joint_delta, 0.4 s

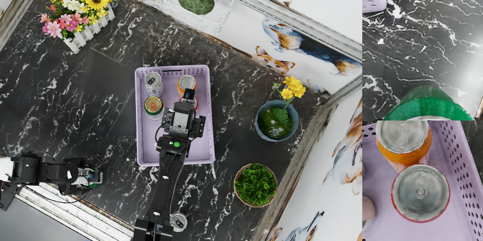R joints 14 103 85 -38 0 1, 455 -180 144, 53 15 -84, 27 -96 0, 88. L joints -65 77 51 -31 0 0, 139 -4 116, 22 -50 -84, -91 -41 0, 65. Camera 216 -291 1483, 16 9 -98, 47 -88 0

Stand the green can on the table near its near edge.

R500575509575498502501 L499529458577500501460
